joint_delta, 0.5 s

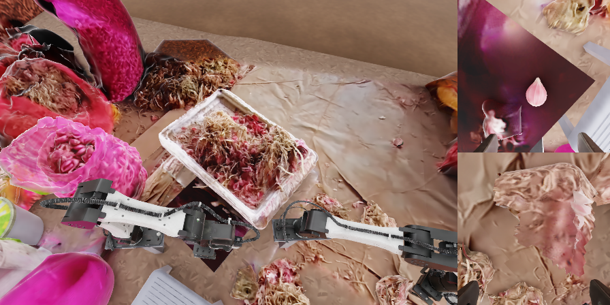R joints -113 153 115 -52 0 27, -192 -753 235, 1 1 -100, -64 77 1, 93. L joints -99 90 57 -50 0 0, -42 25 404, -1 -12 -99, -99 15 -1, 67. Camera -174 -36 1244, 50 -1 -86, -4 -100 -1

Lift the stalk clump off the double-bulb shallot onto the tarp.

R420504375652405368500 L500635495554501492491
